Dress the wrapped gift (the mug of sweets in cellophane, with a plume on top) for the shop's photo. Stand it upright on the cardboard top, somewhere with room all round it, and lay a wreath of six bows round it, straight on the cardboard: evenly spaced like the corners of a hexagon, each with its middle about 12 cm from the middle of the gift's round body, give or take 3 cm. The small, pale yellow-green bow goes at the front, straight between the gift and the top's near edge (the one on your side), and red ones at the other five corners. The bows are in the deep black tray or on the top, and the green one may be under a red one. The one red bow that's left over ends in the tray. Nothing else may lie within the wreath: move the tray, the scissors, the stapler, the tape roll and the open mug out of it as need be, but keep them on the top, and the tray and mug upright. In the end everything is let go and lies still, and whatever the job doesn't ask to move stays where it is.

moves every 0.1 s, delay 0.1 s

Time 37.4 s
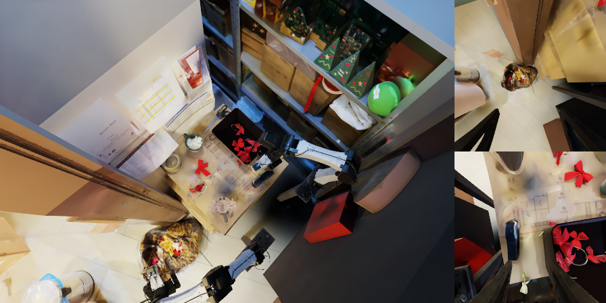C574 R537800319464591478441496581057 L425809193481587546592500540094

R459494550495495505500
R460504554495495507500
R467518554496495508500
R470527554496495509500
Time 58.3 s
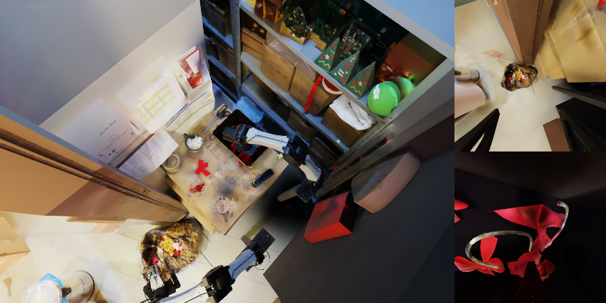C574 R527826341521598495581480446000 L425809193481587546592500540094

R486487504502500505500
R479487507504500509500
R476492508505500511500
R475497509505500512500
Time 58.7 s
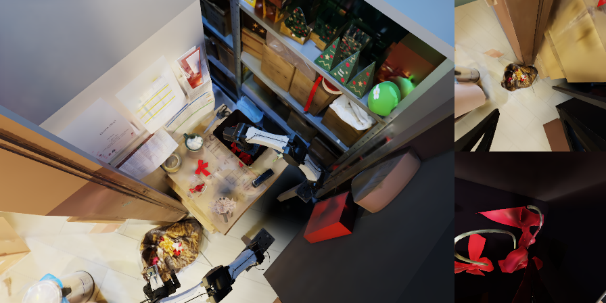C574 R531822339528596492580472446000 L425809193481587546592500540094

R474499509505500513500
R472500510506500513500
R472500510506500513500
R472500510506500513500
R472500510506500513500
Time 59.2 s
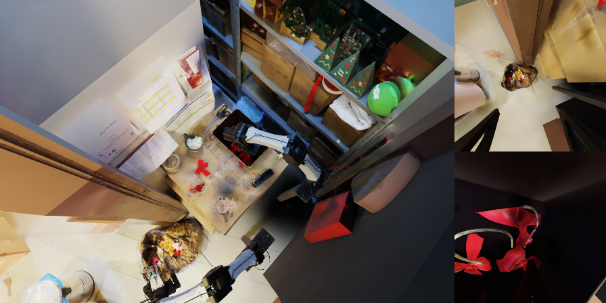C574 R531821339529595492580472447000 L425809193481587546592500540094

R474500510505500513500
R478501509504501511500
R483500508504501509500
R487499506503500507500
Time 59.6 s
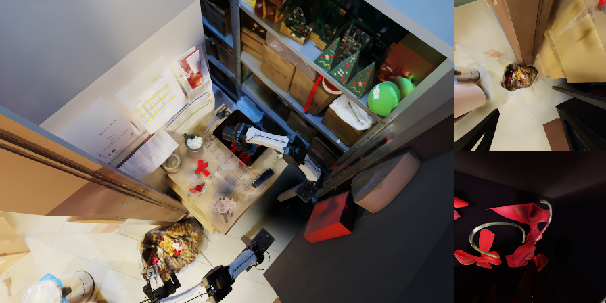C574 R527822340523597495581478446000 L425809193481587546592500540094

R491498504502500505500
R496497502
R499497501
R500496500
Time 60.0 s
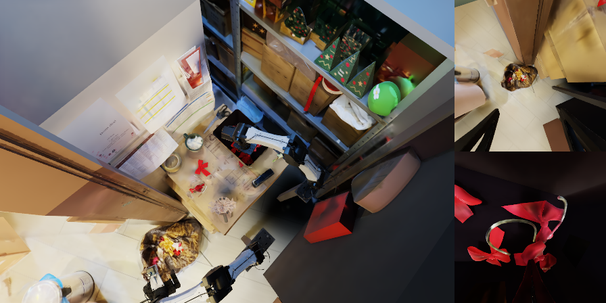C574 R524823341518598497582483445000 L425809193481587546592500540094

R501496500
R502496500
R502497500
R502499500
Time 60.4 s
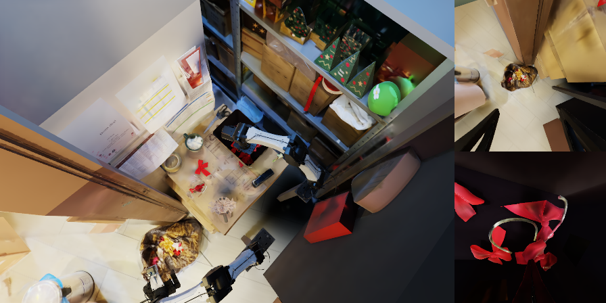C574 R524822342517598497582484445000 L425809193481587546592500540094

R502500500
R502501499
R502501499
R502501499
R502501499
R502501500
R502501500
hold
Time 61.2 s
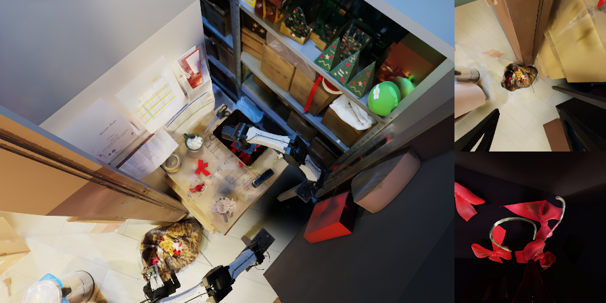C574 R524821341517598497582484445000 L425809193481587546592500540094

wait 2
R502491498501501502540
R503482497503502504540
R505489496504503506540
R505500495505503507521
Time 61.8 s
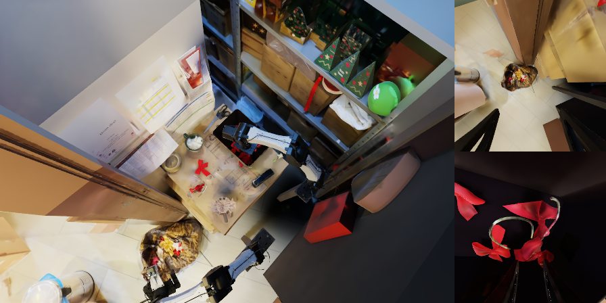C574 R525819341516599498582486445042 L425809193481587546592500540094

R501508497504502505512
R494509500503502504500
R489511503503501504500
R492515503503501503500
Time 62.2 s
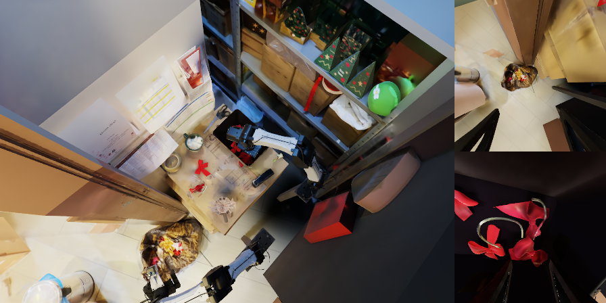C574 R527819340512599499581489443056 L425809193481587546592500540094

R495522502
R495527501
R494523502
R493519502
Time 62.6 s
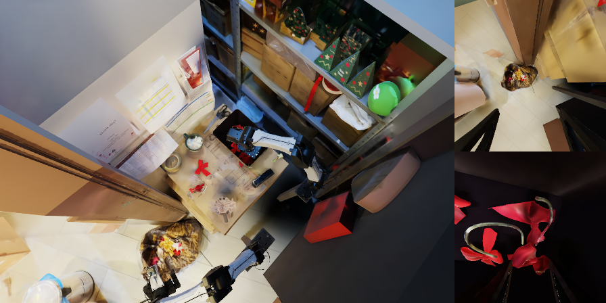C574 R527824339512599499581490443056 L425809193481587546592500540094

R493514502502500501494
R494511502502500500494
R496510501501500500488
R496510501501500500488
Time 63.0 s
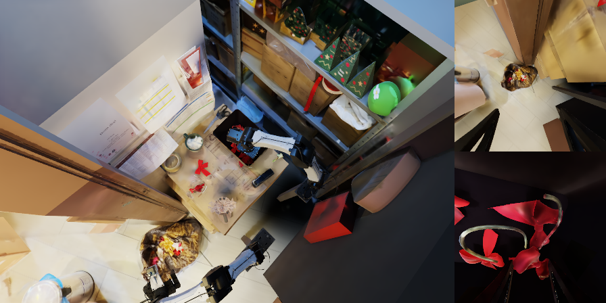C574 R527825340510599500581492443051 L425809193481587546592500540094

R496510501501500499488
R497510501501500499488
R498510500501500499488
R499508501501501499488
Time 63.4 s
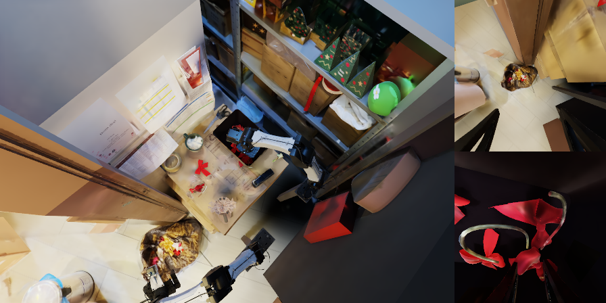C574 R526826340510600500582492443035 L425809193481587546592500540094

R500505501501501499488
R500504501501501499488
R500503501501500499488
R500503501500500500494
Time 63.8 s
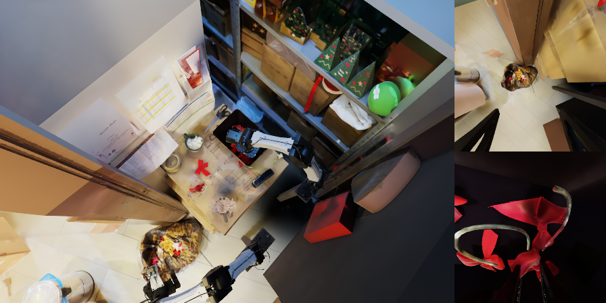C574 R526827340510599501581492442027 L425809193481587546592500540094

R500503502500500500494
R500503501500500500494
R500503501500500500504
R500503501
R500503501
R500503501
R500503501
R500502501
R501502500
R501502500
R501502500
R501502500
R501502500
R501502500
R501494500
R501485499
R500474500
R499463500
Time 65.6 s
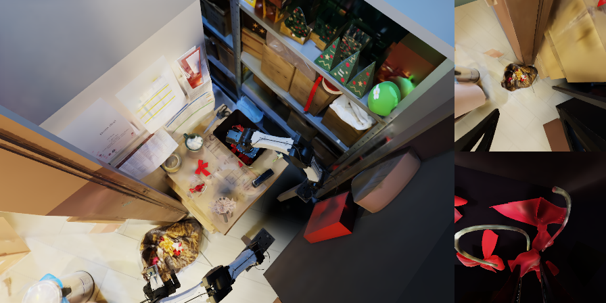C574 R526827340511599501581492442027 L425809193481587546592500540094

R500459500
R504460498
R508470496
R509476495
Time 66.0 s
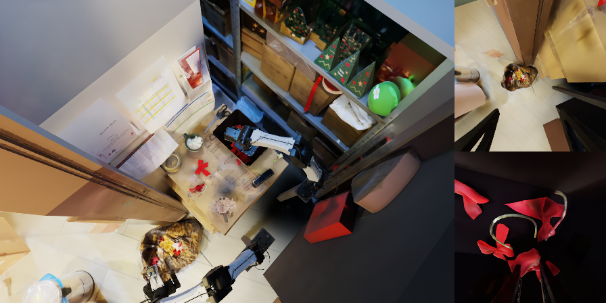C574 R523821341509600502581494442027 L425809193481587546592500540094

R508479496
R506480497
R505480498
R504481498
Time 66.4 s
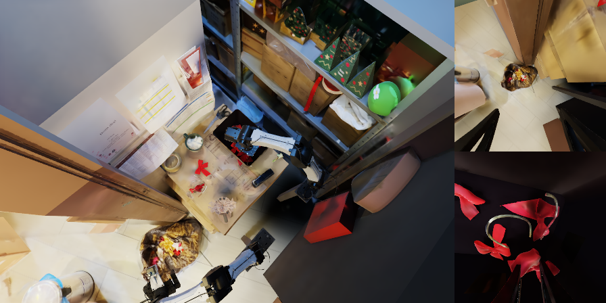C574 R525820340511599501581491442027 L425809193481587546592500540094

R503484498
R502487498
R500490499
R499495500
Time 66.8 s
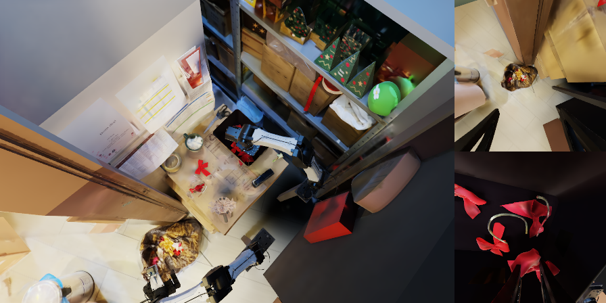C574 R526816340512599501581491442027 L425809193481587546592500540094

hold
hold
R499502500
R499502500
R499502500
R499502499
R499502499
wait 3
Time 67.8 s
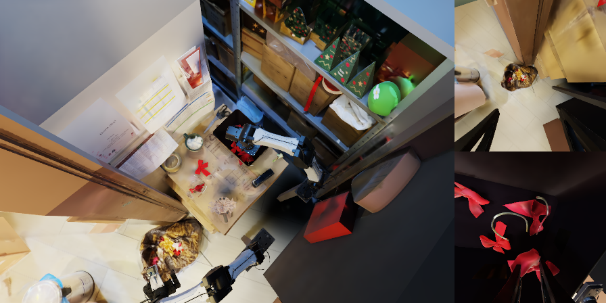C574 R525815340510599501581492442027 L425809193481587546592500540094

hold
hold
hold
hold
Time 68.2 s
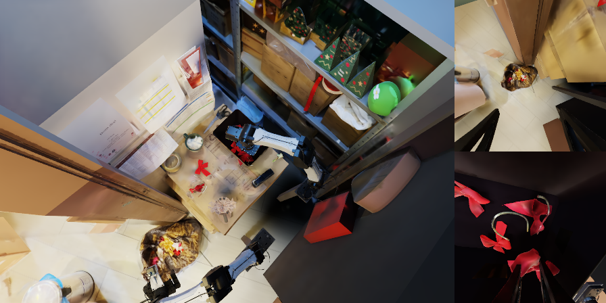C574 R525815340510599501581492442027 L425809193481587546592500540094

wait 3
R502491504
R505482507
R509460513502491502500
R514440519503482505500
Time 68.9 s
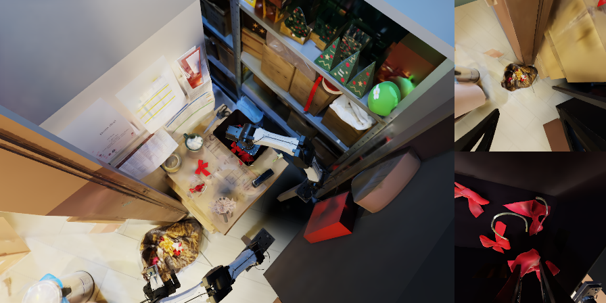C574 R526814341510599501582492443026 L425809193481587546592500540094

R515428513507468507500
R516424504509457508500
R510433486511450506500
R502444475512446504500
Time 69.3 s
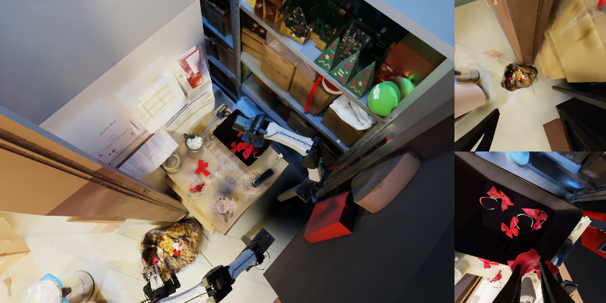C574 R529793344498600508594505467026 L425809193480587546592500540094

R491462461512444502500
R484474456511445502500
R478484453511446501500
R474489452511447502500
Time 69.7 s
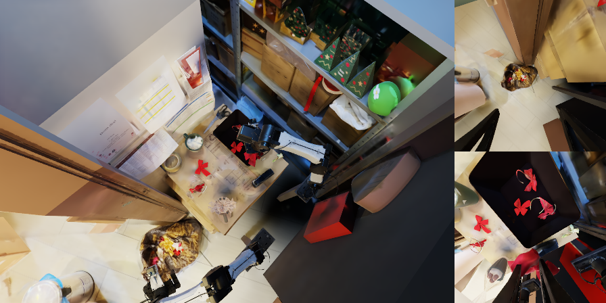C574 R526781331487598513597510522026 L425809193480587546592500540094

R470500453511448501500
R468508455510448501500
R468522461510449500500
R467534466510449499500
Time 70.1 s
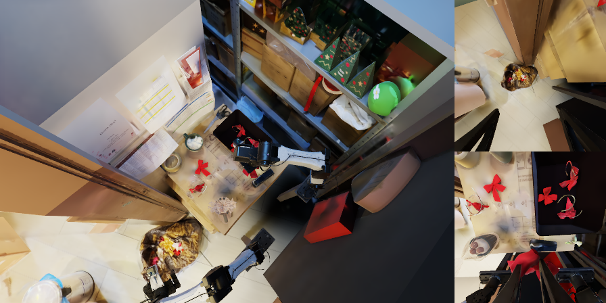C574 R520781313481598510571506570026 L425809193480587546592500540094

R468547473510449497500
R468554479509448497500
R472562487508447495500
R476566492506446494500
